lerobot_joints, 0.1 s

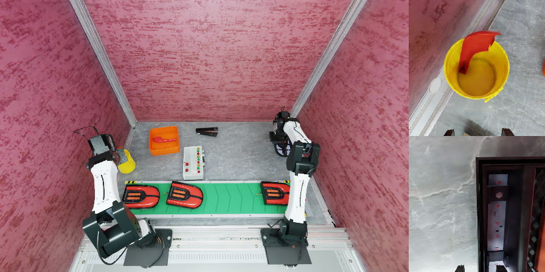R joints -9 141 124 -59 6 -7, 526 -404 50, 22 -15 -96, -6 -99 13, 23. L joints 29 75 64 -41 0 0, 309 479 204, 53 30 -79, 50 -87 0, 35. Camera -120 67 892, 64 -1 -77, -1 -100 1
{"right_j1.pos": -8.5, "right_j2.pos": 140.7, "right_j3.pos": 124.2, "right_j4.pos": -59.4, "right_j5.pos": 5.7, "right_j6.pos": -6.6, "right_grip.pos": 25, "left_j1.pos": 29.4, "left_j2.pos": 75.1, "left_j3.pos": 64.0, "left_j4.pos": -40.9, "left_j5.pos": -0.2, "left_j6.pos": -0.2, "left_grip.pos": 38}

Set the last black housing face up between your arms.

{"right_j1.pos": -8.9, "right_j2.pos": 142.1, "right_j3.pos": 124.8, "right_j4.pos": -56.8, "right_j5.pos": 4.5, "right_j6.pos": -8.3, "right_grip.pos": 23, "left_j1.pos": 29.4, "left_j2.pos": 75.1, "left_j3.pos": 64.0, "left_j4.pos": -41.0, "left_j5.pos": -0.2, "left_j6.pos": -0.2, "left_grip.pos": 37}
